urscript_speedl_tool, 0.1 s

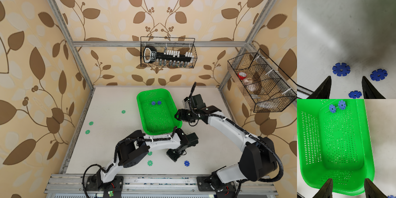R 191 727 452, -42 82 39, 90 43 7, 50. L 157 852 261, 3 100 2, 70 -3 71, 51. Camera 882, 0 77 64, 100 0 0

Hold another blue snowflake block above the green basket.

speedl(in_tool([-0.099, 0.074, -0.077, 0.34, -0.03, 0.59]), a=5) # right
rq_move(119) # right
speedl(in_tool([0.000, 0.000, 0.000, 0.00, 0.00, 0.00]), a=5) # left
rq_move(119) # left
